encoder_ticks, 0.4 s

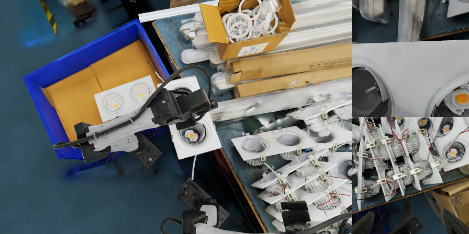R joints -49 72 100 -89 -5 -10, 172 -365 326, 39 -31 -87, -62 -79 0, 91. L joints -26 70 76 -79 -2 7, 215 91 221, 28 -10 -95, -54 -84 -7, 47. Camera 53 4 1056, 15 13 -98, 67 -75 0
1486,2868,3187,1036,1989,1937,91,1749,2844,2912,1147,2029,2129,47

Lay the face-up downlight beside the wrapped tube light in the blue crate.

1486,2868,3187,1036,1989,1937,92,1879,2748,2869,1108,2007,2024,2
